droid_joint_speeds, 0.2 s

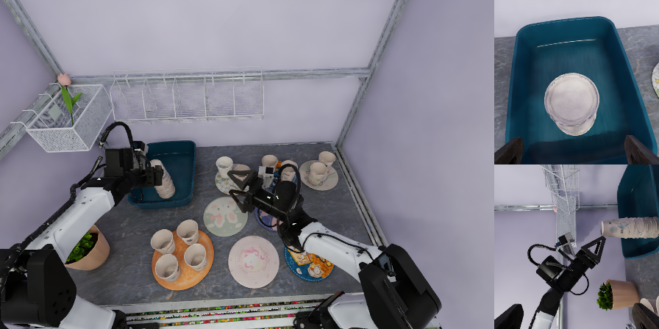R joints 30 80 41 40 -25 90, 341 -30 266, 59 81 0, -1 1 -100, 92. L joints -5 92 72 -21 0 0, 463 266 194, 75 -6 -66, -8 -100 0, 84. Camera -63 -49 818, 65 -4 -76, -6 -100 0

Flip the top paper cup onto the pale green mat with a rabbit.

[-0.01, -0.01, 0.01, -0.01, 0.01, 0.01, 0.01, -0.02, 0.16, 0.05, 0.19, -0.04, -0.02, 0.09]
